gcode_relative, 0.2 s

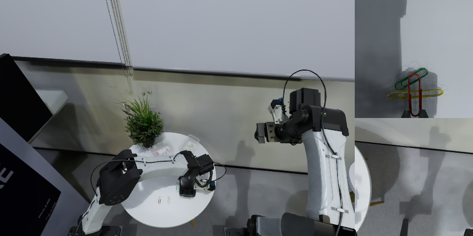R 270 -352 312, 49 -1 -87, 0 -100 1, 92. L 172 -59 25, -4 -2 -100, -100 7 4, 9. Camera -123 -11 806, 70 0 -72, 1 -100 1

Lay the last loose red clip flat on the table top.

T2 G91 G1 X0.1 Y2.3 Z7.8 A1.2 B0.9 C18.9 S4.2
